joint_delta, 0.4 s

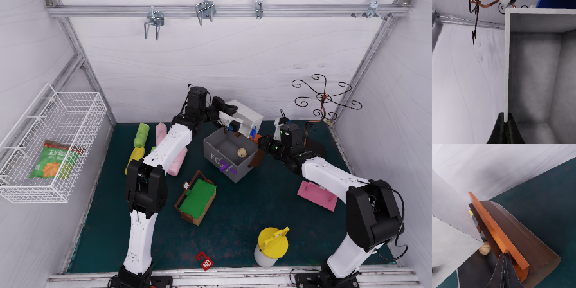R joints 17 98 67 3 -9 39, 476 -126 186, 78 42 -47, 5 -78 -62, 0. L joints -22 126 118 -9 36 95, 545 -20 293, 50 -83 -24, -18 17 -97, 3. Camera -133 63 875, 65 -1 -76, -2 -100 0

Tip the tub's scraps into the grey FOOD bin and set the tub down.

L498486625147490573497
